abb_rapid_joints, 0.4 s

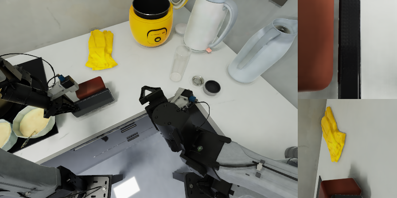R joints 52 66 24 14 26 91, 264 -12 140, 84 36 -41, -29 -34 -89, 92. L joints 30 106 68 -70 33 94, 270 276 64, 5 -61 -79, -87 -42 27, 13. Camera 53 0 549, 46 -2 -89, -2 -100 1
T_ROB_R: MoveAbsJ [52.3,65.5,24.3,14.1,25.9,91.2], vmax, fine, tool0;
T_ROB_R: g_MoveTo 91.9;
T_ROB_L: MoveAbsJ [29.7,106.1,68.1,-70.0,33.4,94.2], vmax, fine, tool0;
T_ROB_L: g_MoveTo 12.7;

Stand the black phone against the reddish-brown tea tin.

T_ROB_R: g_MoveTo 91.8;
T_ROB_L: MoveAbsJ [29.8,107.1,67.7,-68.1,33.8,92.2], vmax, fine, tool0;
T_ROB_L: g_MoveTo 0.0;
